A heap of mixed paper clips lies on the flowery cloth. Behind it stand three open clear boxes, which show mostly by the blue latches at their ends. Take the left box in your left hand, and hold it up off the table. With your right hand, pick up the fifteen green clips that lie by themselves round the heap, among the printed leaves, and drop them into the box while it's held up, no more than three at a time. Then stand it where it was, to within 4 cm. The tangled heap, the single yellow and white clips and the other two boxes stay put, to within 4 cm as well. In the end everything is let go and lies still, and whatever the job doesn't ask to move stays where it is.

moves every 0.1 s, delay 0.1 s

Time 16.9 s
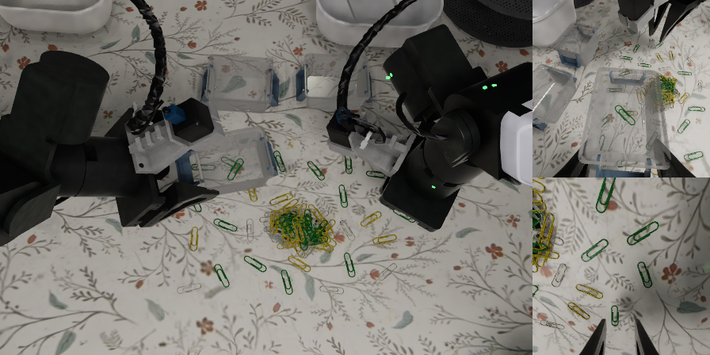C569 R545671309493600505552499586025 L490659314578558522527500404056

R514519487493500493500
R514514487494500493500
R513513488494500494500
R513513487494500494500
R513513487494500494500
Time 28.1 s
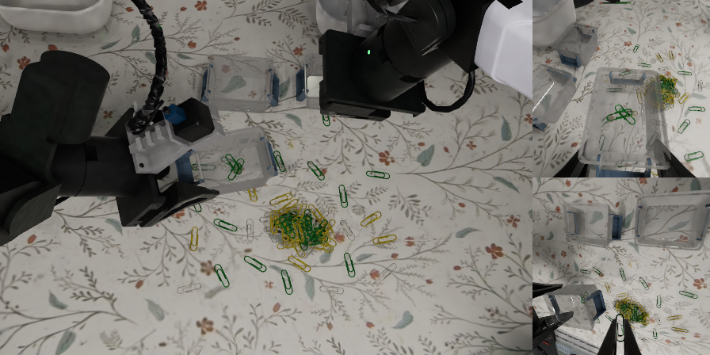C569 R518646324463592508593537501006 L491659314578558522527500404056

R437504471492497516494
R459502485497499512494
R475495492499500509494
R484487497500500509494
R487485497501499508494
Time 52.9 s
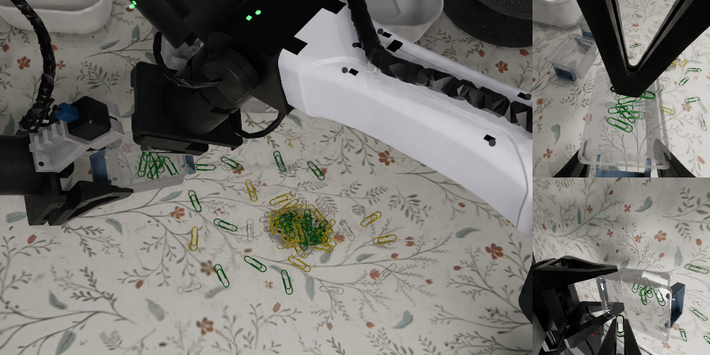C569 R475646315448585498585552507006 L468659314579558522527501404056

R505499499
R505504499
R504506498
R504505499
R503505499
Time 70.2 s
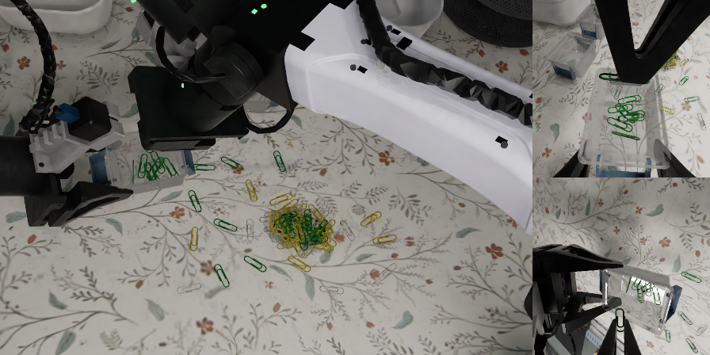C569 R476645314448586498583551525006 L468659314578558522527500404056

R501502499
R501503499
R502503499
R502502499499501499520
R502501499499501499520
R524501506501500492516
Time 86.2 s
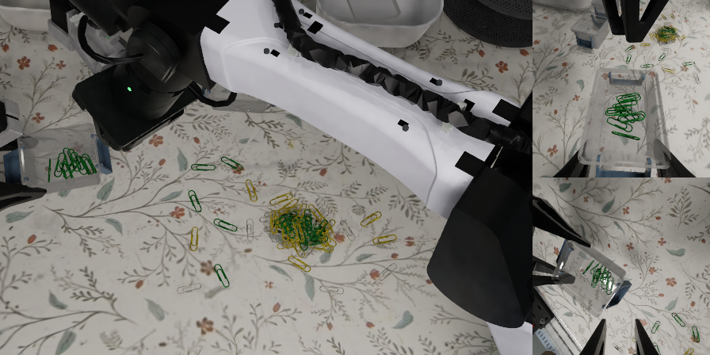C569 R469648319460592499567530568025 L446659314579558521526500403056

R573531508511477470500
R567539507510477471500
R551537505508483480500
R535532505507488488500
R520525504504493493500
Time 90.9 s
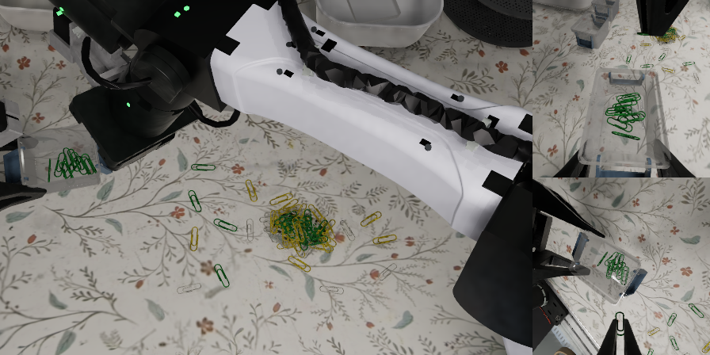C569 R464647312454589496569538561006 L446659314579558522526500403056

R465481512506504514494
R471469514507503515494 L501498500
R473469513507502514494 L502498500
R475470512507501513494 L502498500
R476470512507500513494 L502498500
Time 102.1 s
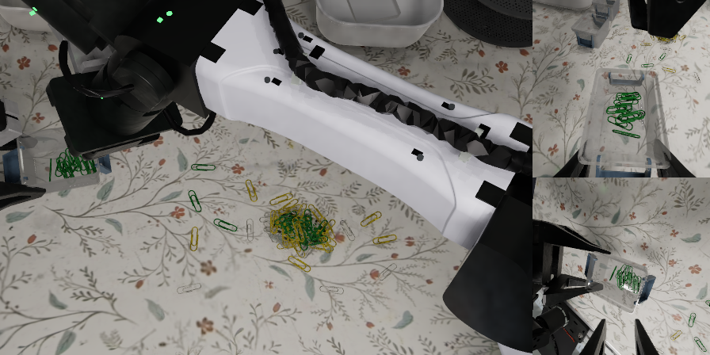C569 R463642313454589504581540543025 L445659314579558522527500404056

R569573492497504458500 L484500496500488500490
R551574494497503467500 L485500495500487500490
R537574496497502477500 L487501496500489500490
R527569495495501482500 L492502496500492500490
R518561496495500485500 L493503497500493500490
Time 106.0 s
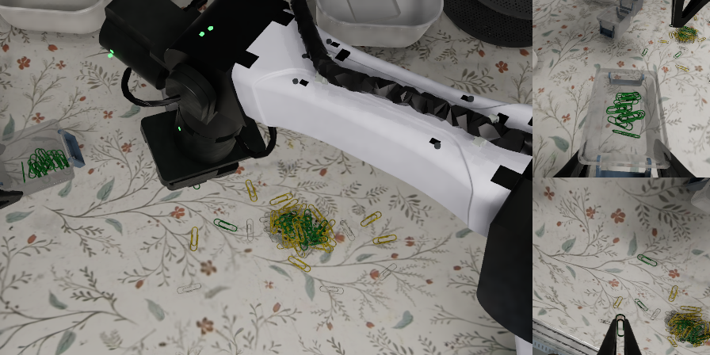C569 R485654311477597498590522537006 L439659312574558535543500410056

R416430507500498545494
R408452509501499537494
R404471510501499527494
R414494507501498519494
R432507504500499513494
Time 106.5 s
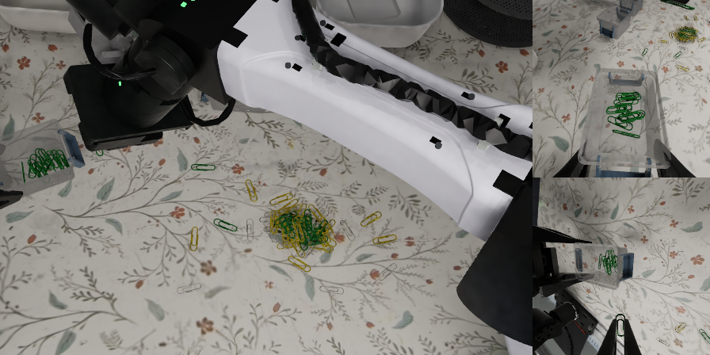C569 R460643314447585497579550537006 L439659312574558535543500410056

R458497504501500511494
R469479507503501513494
R475467508504500514494
R477467507504500514494 L501498500
R478468506504499513494 L501498500
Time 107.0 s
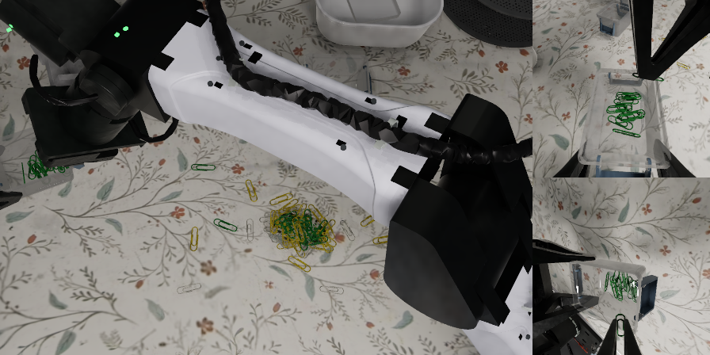C569 R452651313448585494579551535006 L438659312573559535544500410056

R479470506504499513494 L501498500
R481473505503499512494 L501498500
R487481502502499508494 L501498500
R493488500501499505494 L501498500
R496492500501500503494 L501498501
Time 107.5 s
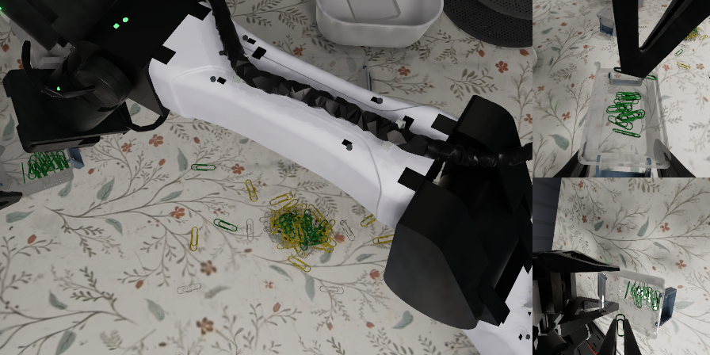C569 R447645315440580497574557537006 L438659312573558535543500410056

R499496499 L501498501
R500497499
R501498498
R502498498
R502498499
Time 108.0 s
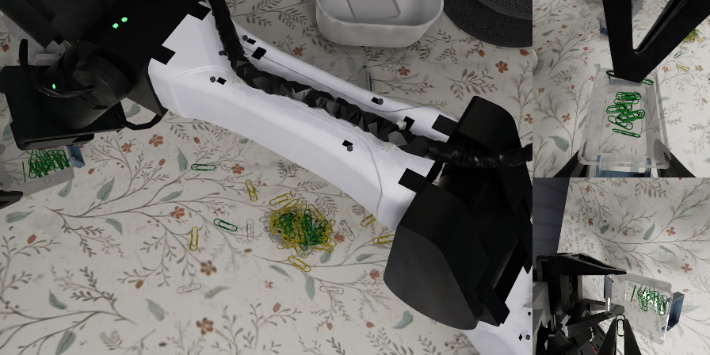C569 R446644315439579497573558537006 L439659312574558535543500410056

R503498500
R503498500
R502498500
R502499500
hold
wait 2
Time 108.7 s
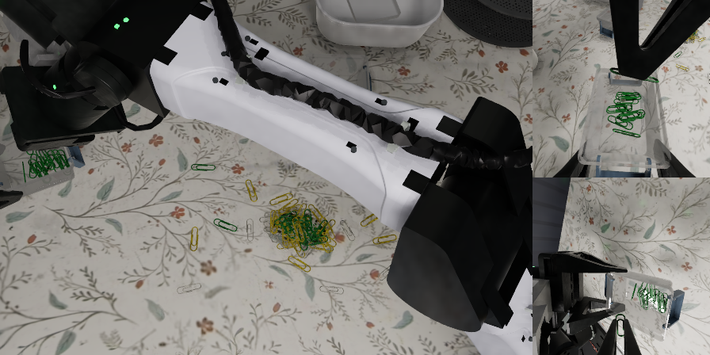C569 R446644314438579497572558537006 L439659312574558535543500410056

hold
R501500501500500499520
R500499501500500499520
R523498496504492493515
R544497491509484487500
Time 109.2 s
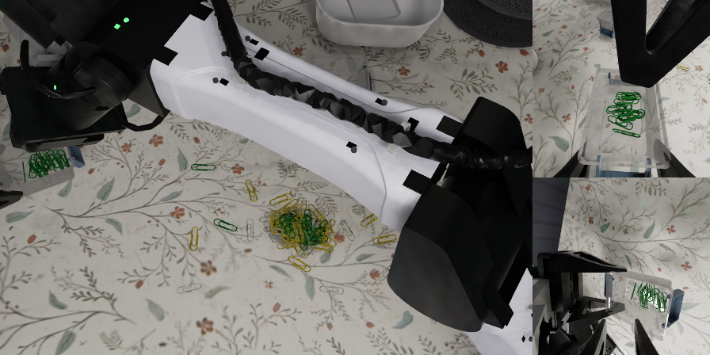C569 R447644314439579497573557538025 L439659312574558535543500410056

R567502486514473479500 L498500500500499500490
R581508484518466473500 L496500500500498500490
R587525486520461469500 L492500499500496500490
R589540486520459465500 L488500498500494500490
R581554488519460465500 L486501497500493500490
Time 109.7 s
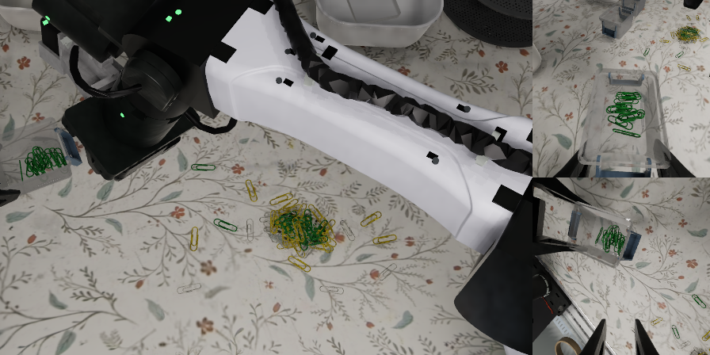C569 R470644307461592495566531569025 L437658312573558537545501411056

R572558492518461468500 L487502496499493500490
R552554497513472478500 L490504495499494500490
R531548501509482488500 L491504495498495499490
R514538504505490493500 L494504495498497499490
R506532505502494494500 L495504496
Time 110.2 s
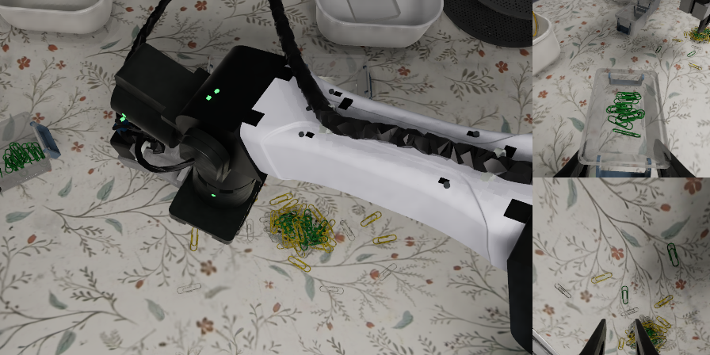C569 R493665302491600500543504590025 L432658312569557544553502415056

R504526504500496493500 L498504496
R506528500497498491500 L499504497
R510532497495498489500 L500504497
R511532496495498489500 L500503498
R510525497496498491500 L500503498
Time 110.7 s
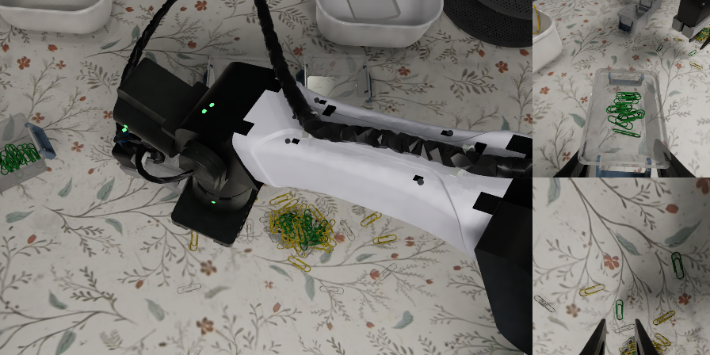C569 R493670303493600501540502592025 L432658312569558544554501416056

R509520497497499492500 L500503498
R509518497497499493500 L500502498
R509518497497499493500
R509518497497499492500
R510518497497499492500
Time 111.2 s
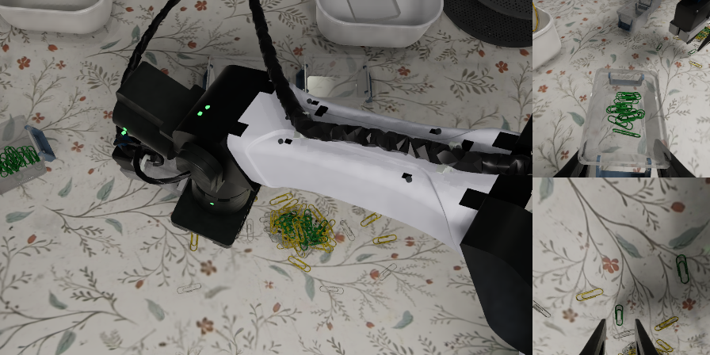C569 R493672303494600501540502592025 L431659311569558544554500416056

R509515497497499493500
R507507497498499495500
R504501498
R503499499
hold
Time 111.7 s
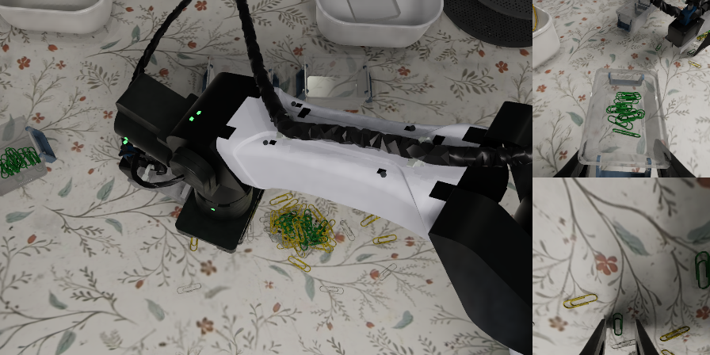C569 R495676302500600499539501592025 L432659311569558544553500416056

hold
hold
hold
hold
hold
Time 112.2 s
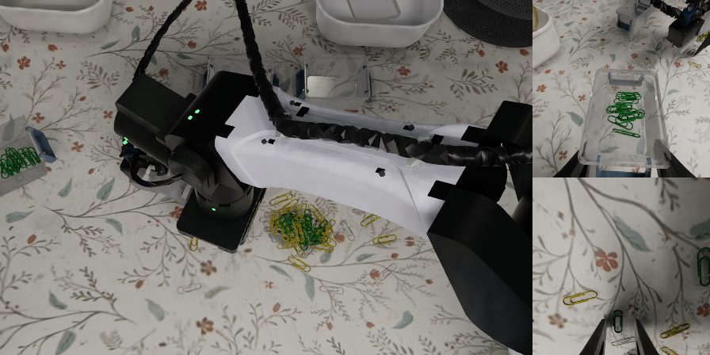C569 R496676302501600498539501592025 L432659311569558544553500416056

hold
R500501500
R500502500
R500502500500500500475
R500502500500500500475
R500502500500500500492
R500502500500500500494
R500502500500500500494
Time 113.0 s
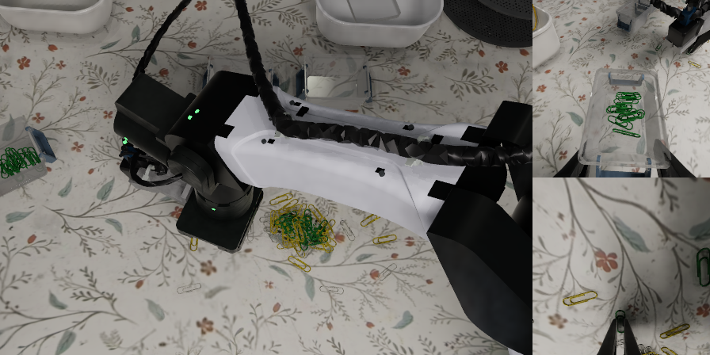C569 R496676302501600498539501592006 L432659311569558544553500416056

R500502500500500500494
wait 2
R497476500499503506494
R495450501498506512494
R485422502495511522494 L502500501
R475399504494515532494 L504500501500501500490
R459396506493518537494 L508500502501503501490
R449405504491519538494 L511499503501505501490
R433431504488519537494 L514499503501507501490
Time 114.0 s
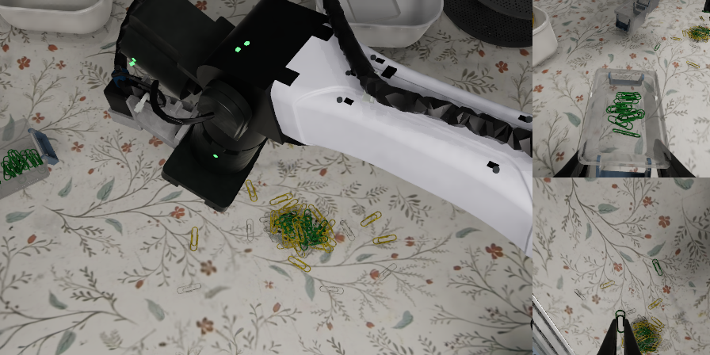C569 R487650307472596498549515586006 L433659311570558542552499415056

R422450506487519538494 L513499504501507501490
R414476510489513529494 L511499505501505501490
R408496513492508520494 L508498506501504501490
R419508513495504513494 L505497507502503501490
R436513510497502509494 L503497507502502501490
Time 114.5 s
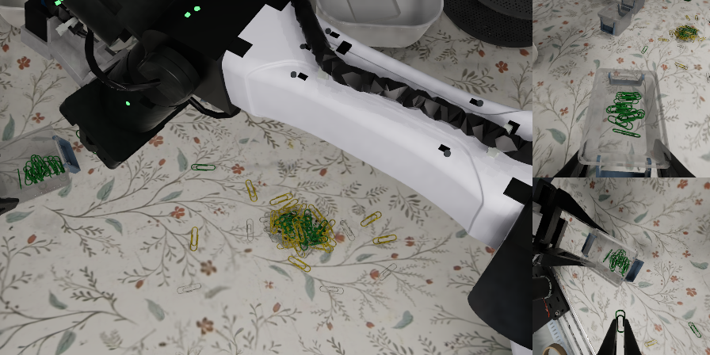C569 R459642312445583497554539574006 L438659310573558536545498411056

R464500505499502508494 L502497507
R479486504500502508494 L501496508
R489479502500501508494 L500496507
R489477502501501508494 L500496507
R490478501501501508494 L500496507
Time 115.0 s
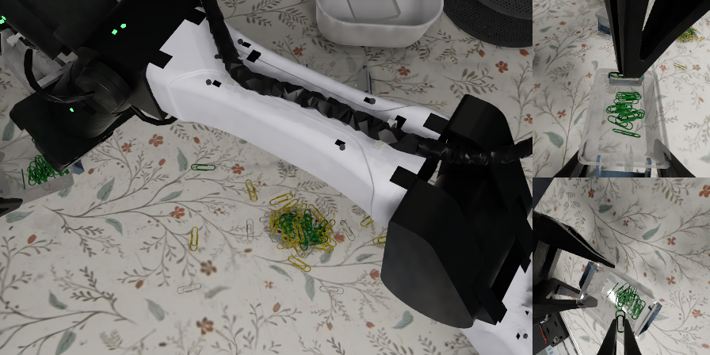C569 R449649314444583495555541572006 L439660310574558535545498411056

R490479501501500507494 L500496507
R491480500501500507494 L499496506
R493482500501500506494 L499497505
R497489499500500504494 L499499503
R499491498
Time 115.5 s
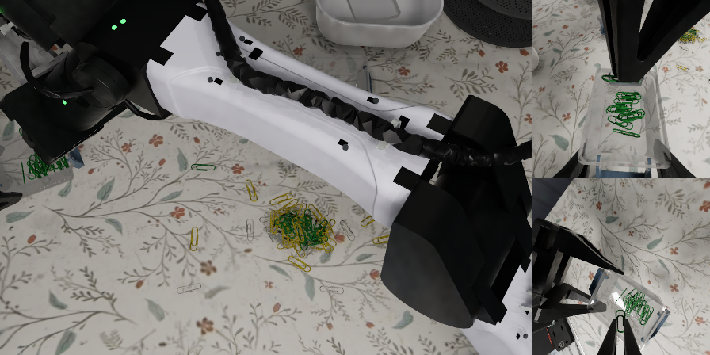C569 R446646315440580496554544572006 L439659312573557536544500410056

R501493498
R501493498
R502495499
R502498499
R502502499
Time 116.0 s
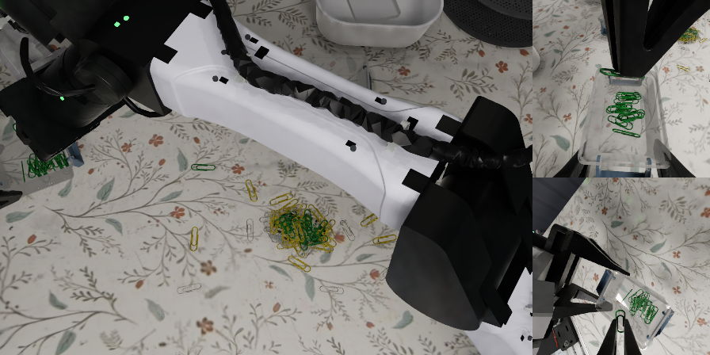C569 R446643315438579497553545572006 L439659312573557536544500410056

R502506499
R501506500
R500504500
hold
R500502500
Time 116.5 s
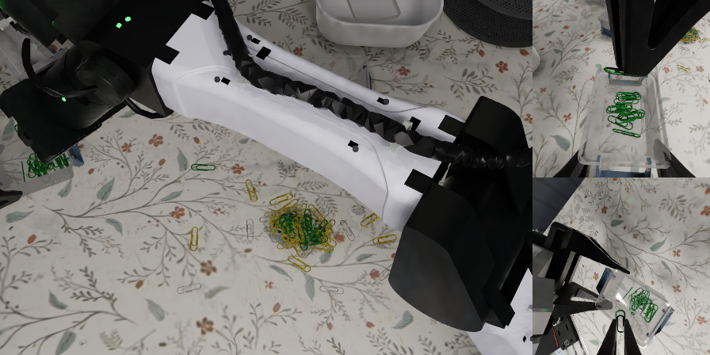C569 R447644314439579496553544572006 L439659312573557536544500410056

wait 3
R500501501500500499520
R500500501500500499520
R520499504504492493515
R540499507508485486500
R560506511513475478500 L498500499
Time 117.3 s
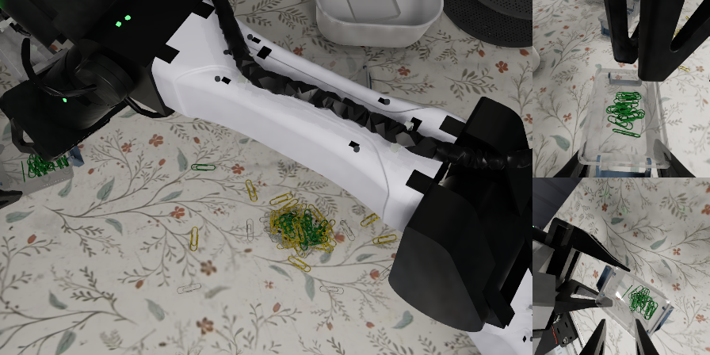C569 R448643314441580495551542575025 L439659312573557536544500410056

R574513515516469472500 L496500499500499500490
R581526516519465467500 L492501499499496500490
R582538512519462463500 L488501498499495500490
R575550509518462463500 L486501497499493500490
R569556508517464464500 L485501496500493500490
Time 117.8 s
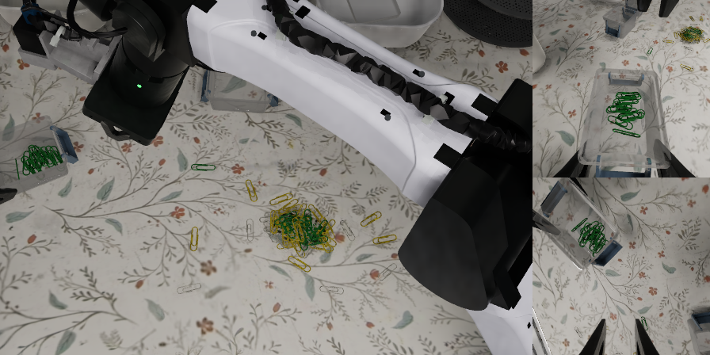C569 R471650319468595497530513595025 L436659313572557539547501412056

R552549508512474475500 L488501495500494500490
R536538510509483486500 L491501494500495500490
R520527510505491493500 L495501493499497500490
R512522508503494494500 L497502493
R509516507501497494500 L499503492
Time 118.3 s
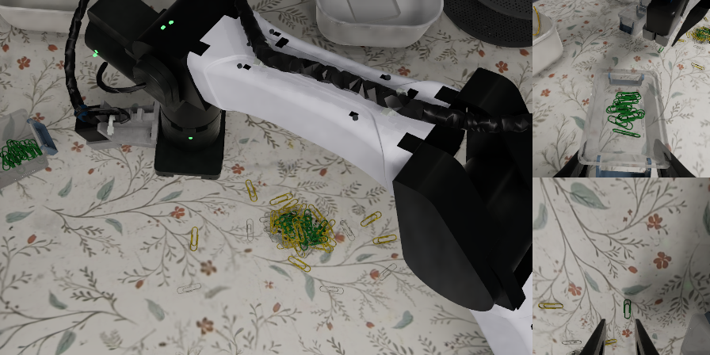C569 R485669319493600500505500600025 L432658313569557544553501415056

R512519503499498493500 L500503493
R514524501497499491500 L500502494
R515529499496499490500 L500502494
R516528499496499490500 L500502494
R515522500497499491500 L500502495
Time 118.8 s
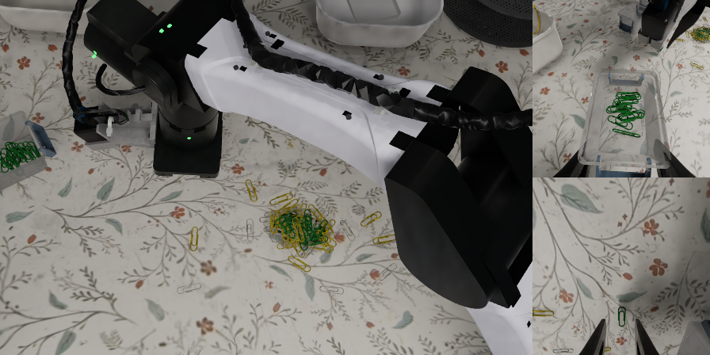C569 R485671319493600500503500600025 L431658313569557544553501415056

R515516500498499492500 L501502496
R514515500498500492500 L501502497
R514515500498500492500 L500501498
R514515500498500492500
R513513499498500493500
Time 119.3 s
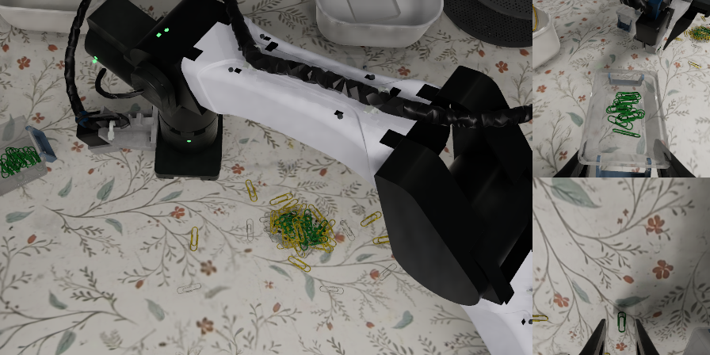C569 R485674319495600500503500600025 L432659311569558544554500416056

R511508499498500495500
R508503498498499497500
R505501498
R502501497
R501501498
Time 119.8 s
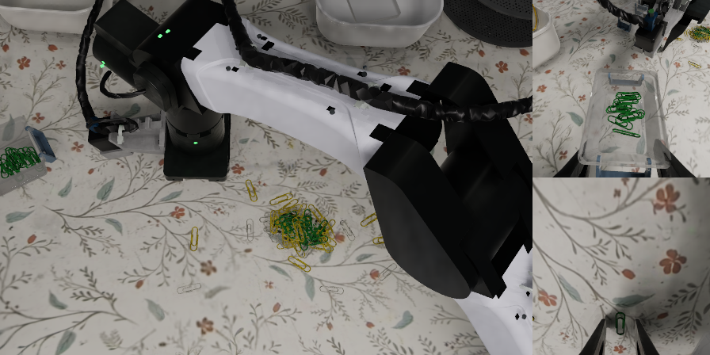C569 R488676320500600498503502600025 L432659311569558544554500416056

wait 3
R500502499
R500503499
R500503499500501500474
R500503499500501500474
R500503499499500500491
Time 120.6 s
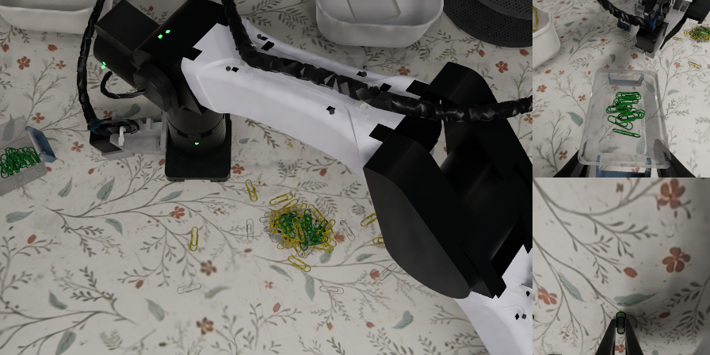C569 R489676319501600498503502600007 L432659311569558544554500416056

R500503499500501500494
R499503499500500500494
R500503499500500500494
R500502499
R500502499
R498478499498506505494
R496454499496512511494
R488428497491522521494 L502500501
R480403497490531530494 L504500501500501500490
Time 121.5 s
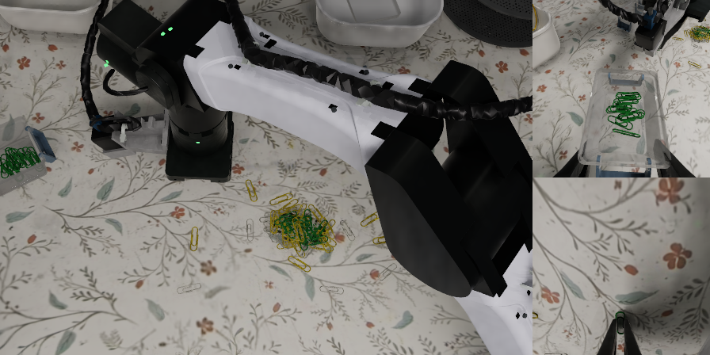C569 R489674318498600493511508599006 L431659311569558544554500416056

R463389497490536537494 L509500502500504500490
R451388493489538540494 L512501502500505500490
R435408488487539541494 L515501502500507500490
R422427485485539541494 L514501503500506499490
R414455484489528531494 L512501504499505499490
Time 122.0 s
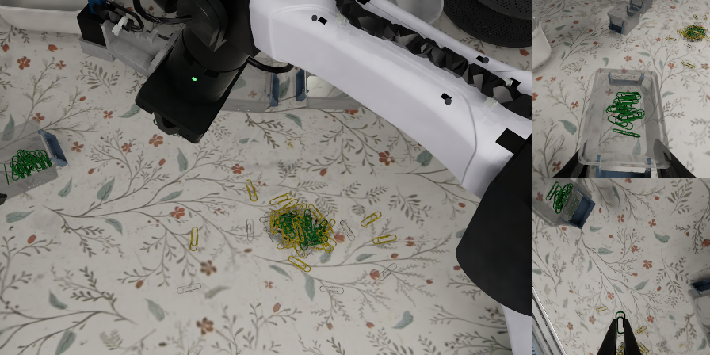C569 R477647319460591493546527585006 L435658311571558540549501413056

R411474486493517523494 L510501505499504499490
R422489494498509516494 L507500505500503499490
R436503500500506512494 L505499506
R462498503501504509494 L503498506
R476484507503504510494 L502498506
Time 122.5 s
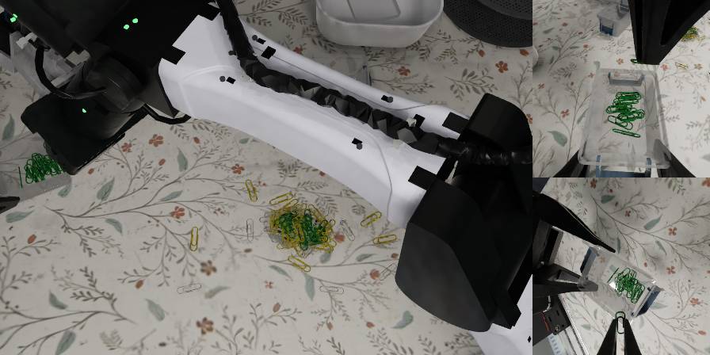C569 R452650312446584492554542573006 L438659311573558536545500410056

R482470510505503511494 L502498505
R484469509505502510494 L502498505
R486470508505501509494 L502498505
R486470508505501509494 L502498505
R489475507505501508494 L501497504
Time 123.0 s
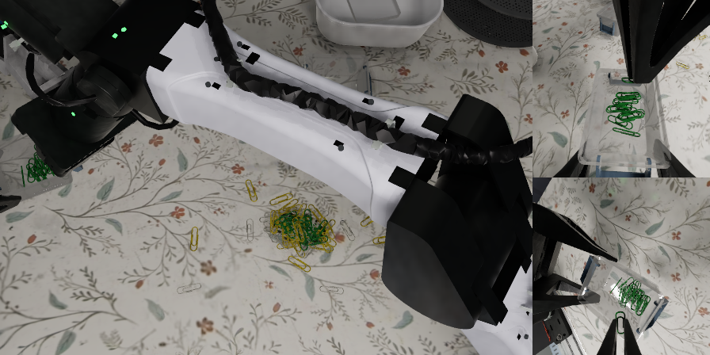C569 R449649313444582493555543571006 L438659311573558536544500410056

R493484504503500505494 L501497503
R497488502502500503494 L501497502
R499490501 L501498500
R500492500
R500494500
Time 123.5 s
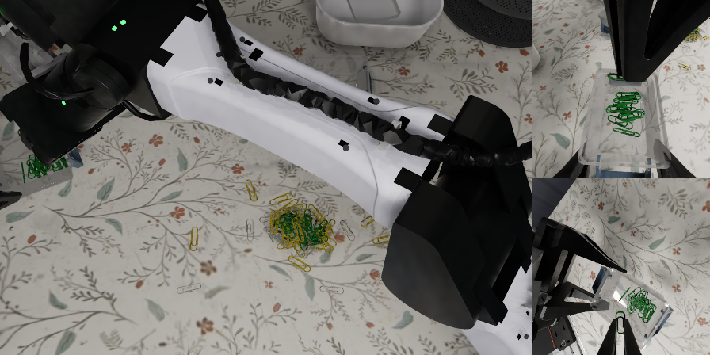C569 R446646314440580496554544572006 L438659312573558536545500410056

R500494500
R501494499
R501494500
R500495499
R500498500
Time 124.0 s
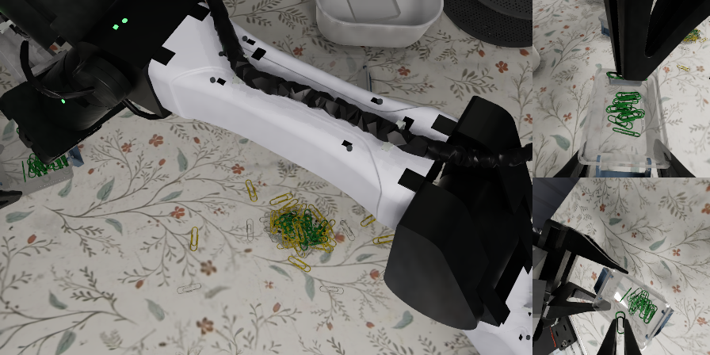C569 R446645314439579496553544572006 L438659312573557536544500410056

hold
R500502500
R500502500
R500502500
R500502500
R500502500
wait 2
R500502500
R500503499
R501503499
R501503499
R501502499500500500520
R501501499500500500520
R501500499500500500515
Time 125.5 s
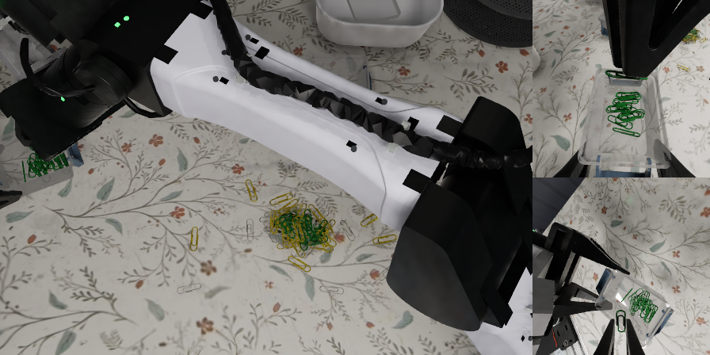C569 R446644314439579497553544573017 L438659312573557536544500410056

R501499499
R523496500500503496500
R545494500501506493500
R570492500501508490500 L511499509500505501490
R582487503503510490500 L523498517500509501490
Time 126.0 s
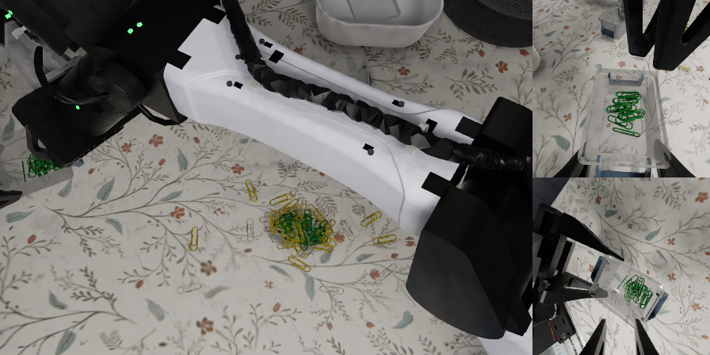C569 R453644312443582497556542571025 L439659312574557536544500410056

R587490506504511490500 L535498533499515500490
R587499504504511488500 L538499547499517501490
R587508501503510486500 L534502559500519501490
R587513499502509485500 L530503563501519501490
R589514499501509485500 L524510556500517501490
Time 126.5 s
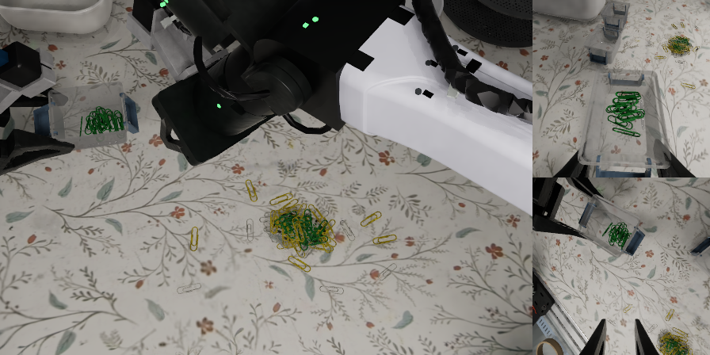C569 R490640314454588511573530561025 L455658333581557514517501401056

R590514498501509484500 L521515546499516501490
R590515497501509484500 L517521526497511501490
R589517495501508484500 L514524513496507500490
R590518493500508483500 L508525499496503500490
R590519493499507483500 L504524498
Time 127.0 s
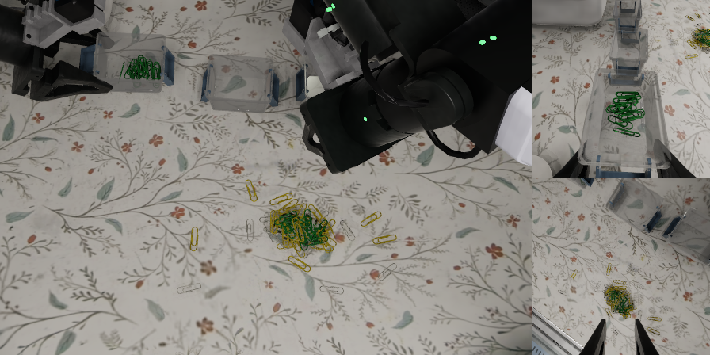C569 R521641315468593520585518550025 L462664347582558504503502400056

R580518492498506484500 L502520498
R570518491497504486500 L501520497
R550516490497501489500 L501519495
R536515489496499491500 L501518495
R521513490496498493500 L501514495
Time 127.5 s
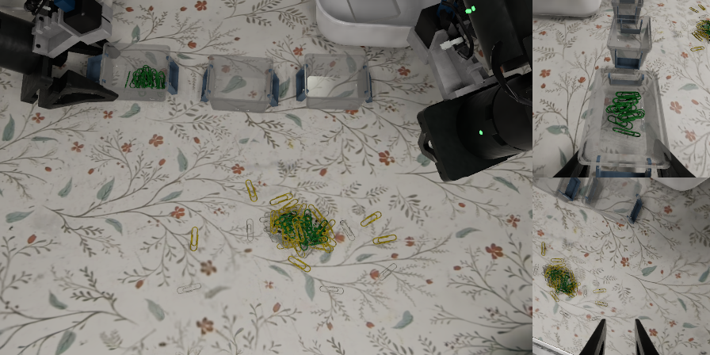C569 R548644315484595526592505539025 L462669348582558503503501400056

R512512490495497495500 L501511495
R508511491495498496500 L501510494
R507511491495498496500 L501509494
R507511490494499497500 L501509494
R507511490494499497500 L501509493
